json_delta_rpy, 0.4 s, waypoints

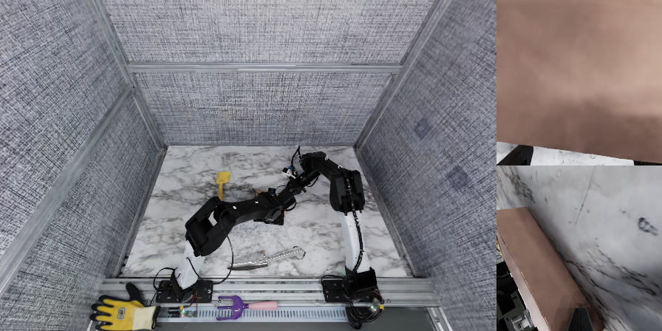R 397 -106 24, -31 69 -65, 18 -63 -76, 0. L 283 -18 22, 32 -3 -95, -14 -99 -1, 78. Camera -124 72 881, 64 0 -77, 0 -100 0

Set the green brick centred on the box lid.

{"right": {"position": {"x": -0.8, "y": -41.8, "z": 11.2}, "rotation": {"roll": 4.4, "pitch": -1.7, "yaw": -20.7}}, "left": {"position": {"x": -0.5, "y": 0.0, "z": 0.2}, "rotation": {"roll": -0.1, "pitch": 0.0, "yaw": 0.6}}}
